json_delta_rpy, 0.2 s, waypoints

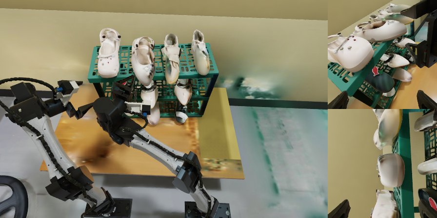R 381 114 438, 92 -39 1, 2 2 -100, 93. L 333 283 441, 69 -69 -22, -71 -61 -35, 93. Camera -89 -14 998, 55 1 -83, 4 -100 2

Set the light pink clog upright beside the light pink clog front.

{"right": {"position": {"x": -16.1, "y": 9.5, "z": -13.7}, "rotation": {"roll": -5.0, "pitch": 2.6, "yaw": 0.9}, "grip": 1.00}, "left": {"position": {"x": -0.1, "y": 0.0, "z": -0.1}, "rotation": {"roll": -0.1, "pitch": -0.1, "yaw": 0.0}}}
